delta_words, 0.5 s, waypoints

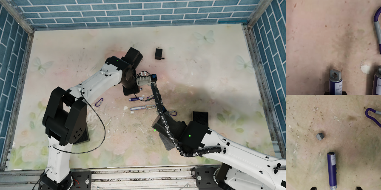R 94 758 116, -11 97 22, 88 -1 48, 39. L -47 811 326, 22 97 5, 15 1 -99, 12. Camera 828, -1 94 34, 100 2 0

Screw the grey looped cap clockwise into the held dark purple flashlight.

R open 1 L right 4 down 2 near 2 cw 1 tipright 2 close 12
